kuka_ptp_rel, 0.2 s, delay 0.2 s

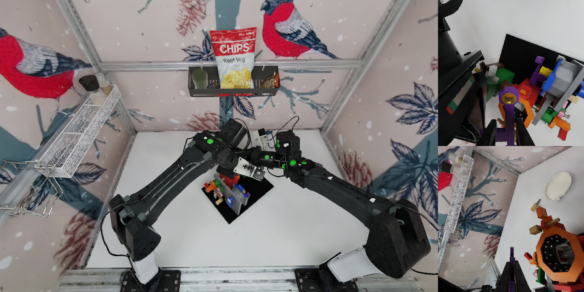R joints 25 91 65 1 -38 48, 373 -18 240, 38 87 -31, 28 -43 -86, 6. L joints -43 104 109 -64 6 80, 320 -13 243, 30 -42 -86, -74 46 -49, 21. Camera -51 62 798, 65 0 -76, -1 -100 -1

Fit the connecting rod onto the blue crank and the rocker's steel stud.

R: PTP_REL {A1 0.06, A2 -0.06, A3 -0.02, A4 0.01, A5 0.05, A6 0.03}
R: GRIP(0.0)
L: PTP_REL {A1 0.08, A2 0.08, A3 0.10, A4 -0.01, A5 0.04, A6 0.07}
L: GRIP(20.4)
